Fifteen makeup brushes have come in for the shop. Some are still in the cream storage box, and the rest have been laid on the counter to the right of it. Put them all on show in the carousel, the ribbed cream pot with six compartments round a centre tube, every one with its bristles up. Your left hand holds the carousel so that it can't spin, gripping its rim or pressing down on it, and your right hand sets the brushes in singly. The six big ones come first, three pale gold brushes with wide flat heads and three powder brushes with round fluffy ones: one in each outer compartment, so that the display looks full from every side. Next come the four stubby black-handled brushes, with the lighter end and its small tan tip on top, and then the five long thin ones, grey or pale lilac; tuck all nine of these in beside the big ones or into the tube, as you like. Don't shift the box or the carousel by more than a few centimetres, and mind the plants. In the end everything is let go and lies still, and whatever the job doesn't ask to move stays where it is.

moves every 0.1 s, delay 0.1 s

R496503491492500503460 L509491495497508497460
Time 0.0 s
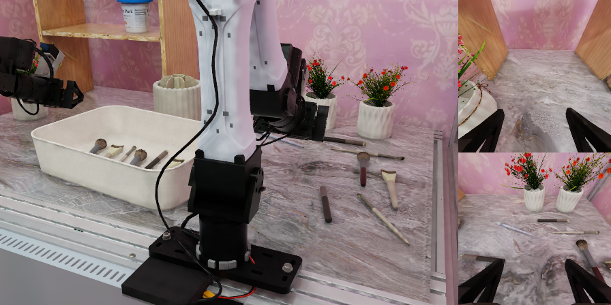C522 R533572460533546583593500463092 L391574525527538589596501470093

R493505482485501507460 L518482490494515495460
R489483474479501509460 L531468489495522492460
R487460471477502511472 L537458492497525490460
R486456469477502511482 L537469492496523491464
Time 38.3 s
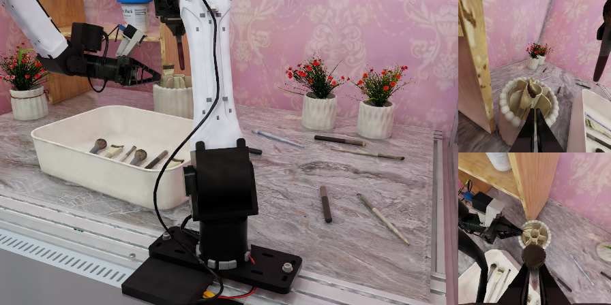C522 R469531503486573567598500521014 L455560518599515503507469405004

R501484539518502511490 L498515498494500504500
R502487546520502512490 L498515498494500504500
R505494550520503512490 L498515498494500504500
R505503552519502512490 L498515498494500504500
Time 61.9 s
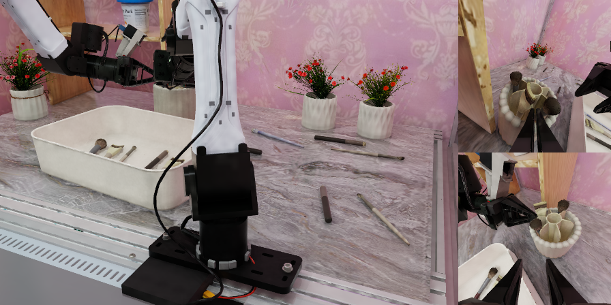C522 R464557491465552578594519529036 L455560518599515503507469405004

R509501460480518505506 L498515498494500504500
R509504459481519503500 L498515498494500504500
R510506459481520502500 L498515498495500504500
R511509459482520500500 L498515498495500504500
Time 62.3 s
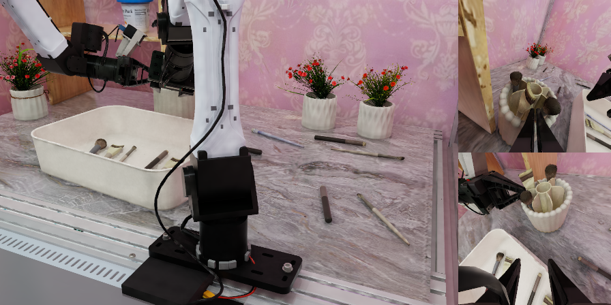C522 R466561478477569569597524508042 L455560518599515503507469405004

R511510459483520499500 L498515498494500504500
R511513460484520497500 L498515498494500504500
R511514462486520496500 L498515498495500504500
R510516466488520494500 L498515498495500503500
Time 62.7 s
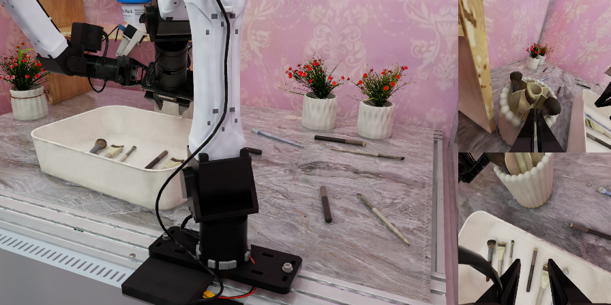C522 R468568465492582556597518487042 L455560518599515503507469405004

R510518469490519493500 L498515498494500504500
R508510481494515495500 L498515498494500504500
R507513487496513495500 L498515497495500504500
R505516491497511495500 L498515498495500504500
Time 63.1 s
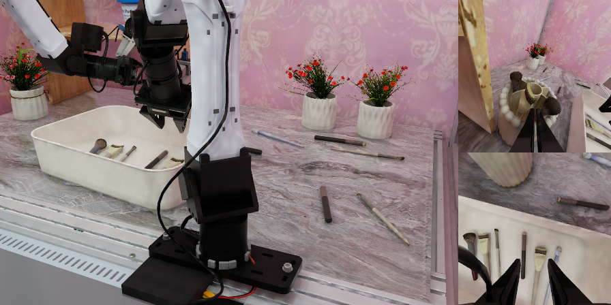C522 R470574457505588547596509472042 L455560518599515503507469405004

R502517492497510495500 L498515498494500504500
R501512494499508497500 L498515498494500504500
R501508498500506498500 L498515498495500504500
R501506500501505499500 L498515498495500504500
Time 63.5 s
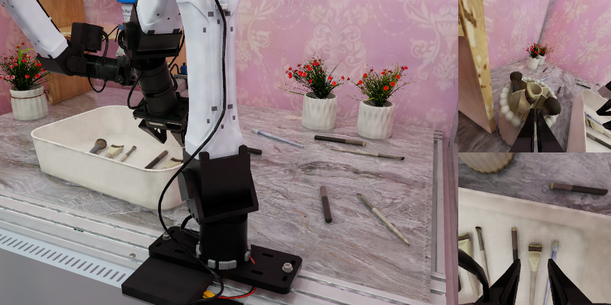C522 R470580454513590542594503466042 L455560518599515503507469405004

R500506500501503499500 L498515498494500504500
R499506500502503499500 L498515498495500503500
R498505501502502500500 L498515498495500504500
R497504503503502500500 L498515498495500504500
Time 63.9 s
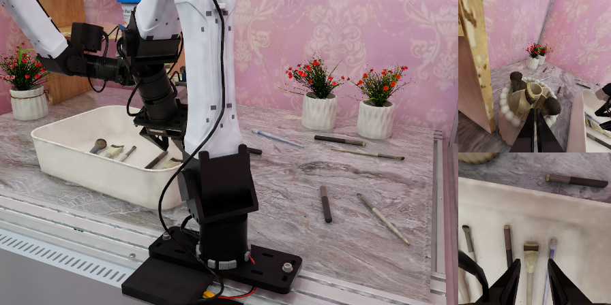C522 R471583452515591539593500464042 L455560518599515503507469405004

R497504504503502500500 L498515498495500504500
R497502505503502501500 L498515498495500503500
R497499506504502501500 L498515498495500503500
R497496506504502501500 L498515498494500504500
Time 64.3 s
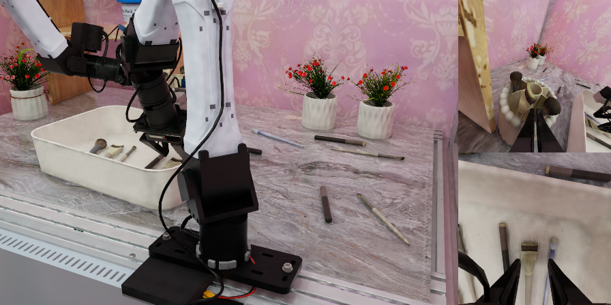C522 R471585451517591538593498464042 L455560518599515503507469405004

R497496506504501501500 L498515498495500504500
R497496506504501501500 L498515498495500504500
R497496506504501501500 L498515498494500504500
R497496505503501501500 L498515498494500504500
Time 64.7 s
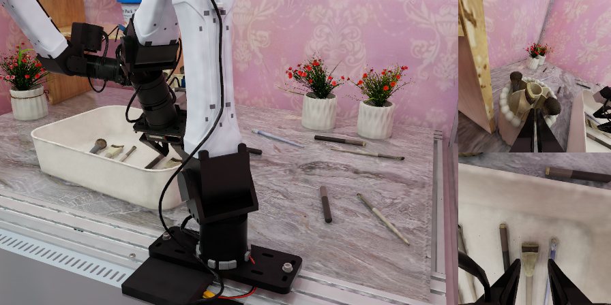C522 R471585452517591539593499463042 L455560518599515503507469405004

R498497503 L498515498495500504500
R499498502 L498515498495500504500
R500498502 L498515498494500504500
R500498501 L498515498494500504500
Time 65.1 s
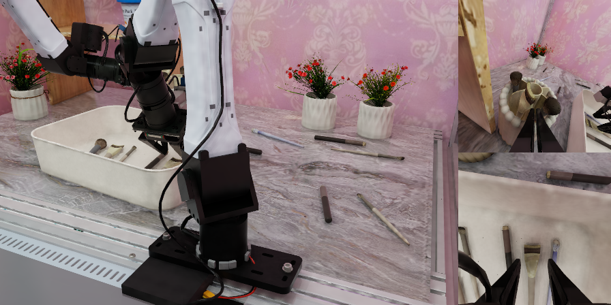C522 R470585453516590541593500463042 L455560518599515503507469405004

L498515498495500504500
L498515498495500504500
L498515498495500503500
L498515498495500504500
R499503502501501501500 L498515497494500504500
R498508504 L498515498495500503500
R498514503 L498515498495500504500
R498520501500502500500 L498515498495500504500
R500521499 L498515497494500504500
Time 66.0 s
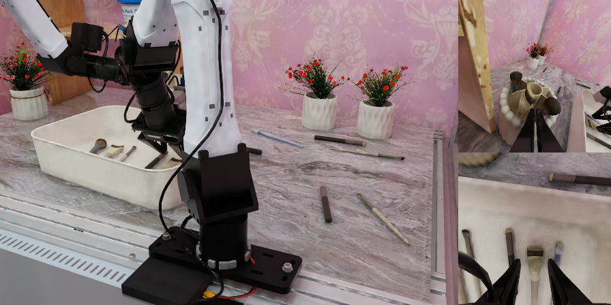C522 R470587454516589542592502462042 L455560518599515503507469405004

R499518499 L498515498494500504500
R499512500499501499500 L498515498495500504500
R499509499 L498515498495500504500
R500507499 L498515498494500504500
